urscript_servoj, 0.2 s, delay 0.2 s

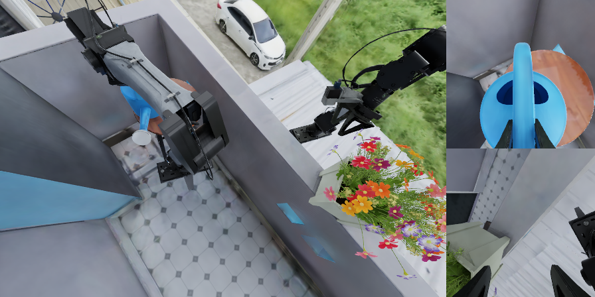R joints 103 50 74 -89 -12 51, -69 -172 269, -29 35 -89, 75 -49 -44, 65. L joints 27 70 63 -54 19 29, 286 395 207, 57 -7 -82, -12 -99 0, 21. Camera -168 313 672, 28 -24 -93, -31 -94 15
servoj([1.8057, 0.8729, 1.2870, -1.5560, -0.2065, 0.8911]) # right
rq_move(76) # right
servoj([0.4745, 1.2143, 1.1012, -0.9373, 0.3339, 0.5086]) # left
rq_move(197) # left

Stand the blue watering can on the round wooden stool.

rq_move(78) # right
servoj([0.4784, 1.2296, 1.0762, -0.8986, 0.3343, 0.5122]) # left
rq_move(255) # left
